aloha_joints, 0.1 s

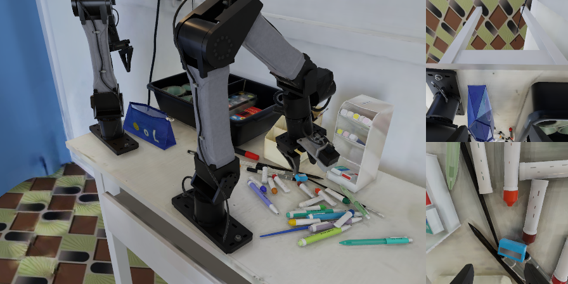R joints -2 83 47 -41 7 100, 274 -256 46, 20 -12 -97, -95 22 -23, 50. L joints 61 88 74 -91 11 -33, 121 392 148, 2 -31 -95, 99 11 -1, 59. Camera -363 -685 530, 55 67 -50, 77 -63 0
[1.061, 1.528, 1.289, -1.585, 0.186, -0.584, 0.65, -0.042, 1.457, 0.828, -0.716, 0.128, 1.753, 0.54]

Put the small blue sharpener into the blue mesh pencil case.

[1.061, 1.528, 1.289, -1.585, 0.186, -0.583, 0.65, -0.060, 1.484, 0.828, -0.743, 0.107, 1.774, 0.56]
